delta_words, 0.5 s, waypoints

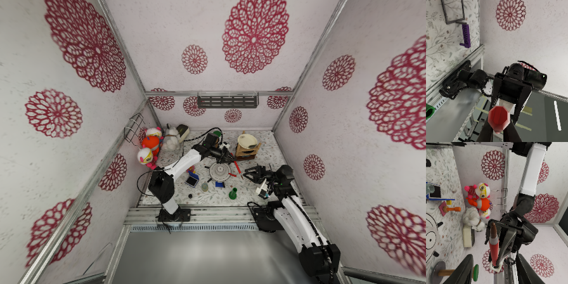R 182 617 288, -99 0 15, 0 -100 -1, 45. L 119 617 372, 92 30 -26, 33 -94 10, 11. Camera 897, 0 77 64, 100 1 0

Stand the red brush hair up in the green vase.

R left 33 down 2 away 9 tipright 1 open 1 L right 0 tipaway 0 close 11
